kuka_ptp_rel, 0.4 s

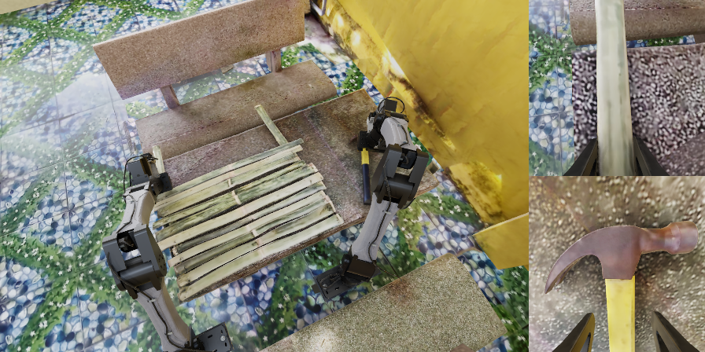R joints -40 128 104 -52 1 -9, 375 -571 31, 17 -14 -97, -53 -85 3, 54. L joints -4 134 100 -21 7 -1, 573 204 13, 55 -15 -82, -13 -99 9, 33. Camera 17 31 927, 41 -18 -89, -41 -91 0

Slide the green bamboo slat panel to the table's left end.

R: PTP_REL {A1 0.01, A2 -0.59, A3 1.20, A4 -1.96, A5 -0.09, A6 -0.36}
R: GRIP(55.9)
L: PTP_REL {A1 5.85, A2 0.61, A3 1.30, A4 -2.17, A5 2.73, A6 6.83}
L: GRIP(0.0)
